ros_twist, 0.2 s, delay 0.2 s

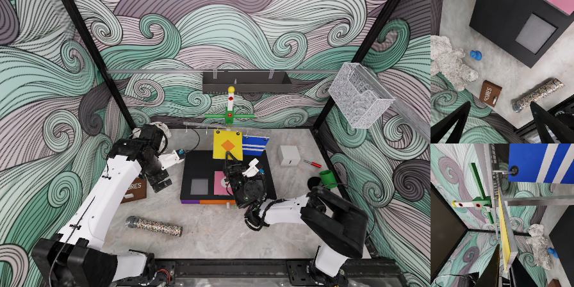R 354 6 241, 95 25 19, 17 12 -98, 15. L 290 266 211, 30 3 -95, -81 -52 -28, 96. Camera -55 59 792, 65 0 -76, 0 -100 0

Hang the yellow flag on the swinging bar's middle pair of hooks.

right_twist: {linear: {x: 0.033, y: 0.008, z: -0.063}, angular: {x: 0.01, y: 0.32, z: 0.00}}
right_gripper: {position: 0.029}
left_twist: {linear: {x: 0.000, y: 0.000, z: 0.000}, angular: {x: 0.00, y: 0.00, z: 0.00}}
left_gripper: {position: 0.097}
